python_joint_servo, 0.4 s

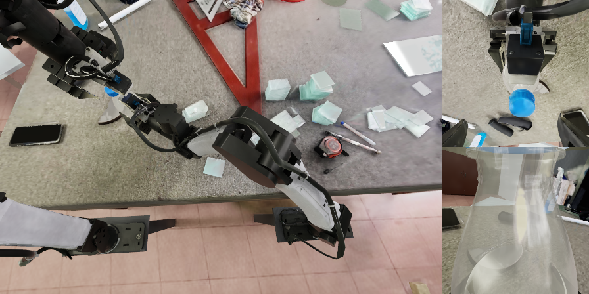R joints 55 145 88 58 0 -10, 377 247 95, 57 82 2, 81 -56 18, 67. L joints -10 101 109 -86 0 113, 354 239 234, 23 -3 -97, -81 54 -21, 87. Camera 45 -8 557, 36 -4 -93, -5 -100 2
right.servo_j([0.968, 2.532, 1.536, 1.005, 0.006, -0.183])
right.gripper.move(0.067)
left.servo_j([-0.168, 1.756, 1.905, -1.492, 0.000, 1.980])
left.gripper.move(0.087)

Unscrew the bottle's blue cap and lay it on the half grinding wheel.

right.servo_j([0.971, 2.532, 1.535, 1.012, 0.034, -0.190])
right.gripper.move(0.056)
left.servo_j([-0.159, 1.775, 1.817, -1.427, 0.003, 1.980])
